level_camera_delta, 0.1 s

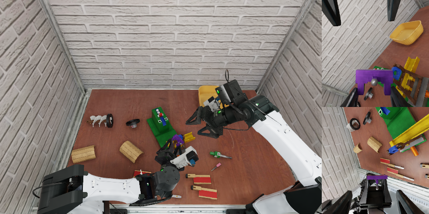R 131 592 387, -67 73 14, 70 68 -20, 69. L 55 666 351, 23 8 97, 64 74 -21, 45. Camera 901, 0 77 63, 100 0 0

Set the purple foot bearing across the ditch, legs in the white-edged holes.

R500500500500500500501 L513477512503504491493
